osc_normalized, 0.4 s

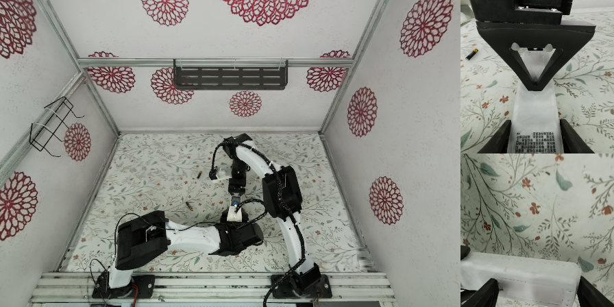R 342 -86 78, -23 8 -97, 97 -6 -23, 81. L 249 -81 74, 88 -6 -46, -7 -100 -1, 49. Camera -127 -62 887, 64 0 -77, 0 -100 0

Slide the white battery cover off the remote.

[0.005, -0.011, -0.002, 0.000, 0.006, -0.003, -0.62, -0.006, -0.005, 0.002, 0.007, -0.010, 0.003, 0.87]
